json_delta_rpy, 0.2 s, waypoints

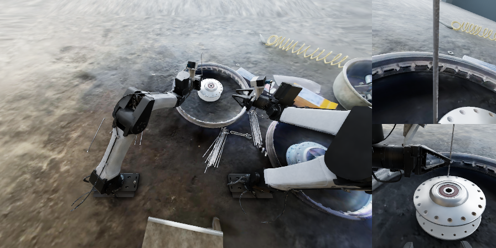R 408 -266 143, 61 76 -23, 78 -63 -2, 39. L 573 -100 101, 76 -64 -11, -59 -75 28, 2. Camera 50 -9 562, 41 0 -91, 1 -100 0

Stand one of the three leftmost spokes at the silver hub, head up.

{"right": {"position": {"x": 0.1, "y": 0.0, "z": 0.2}, "rotation": {"roll": 0.0, "pitch": -0.1, "yaw": 0.0}, "grip": 0.43}, "left": {"position": {"x": -2.6, "y": -4.4, "z": -1.9}, "rotation": {"roll": -1.0, "pitch": -0.4, "yaw": -0.8}, "grip": 0.00}}
